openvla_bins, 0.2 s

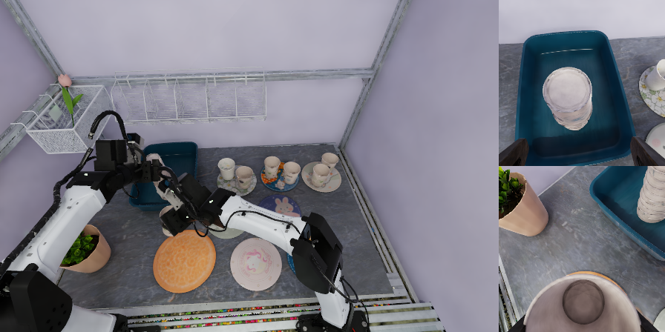R -238 159 702, -70 30 65, 49 -45 74, 69. L -339 5 755, 5 -15 99, 100 -2 -5, 84. Camera 818, 0 -66 -76

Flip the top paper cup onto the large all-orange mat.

97 143 128 144 126 107 174 128 129 133 126 128 128 233
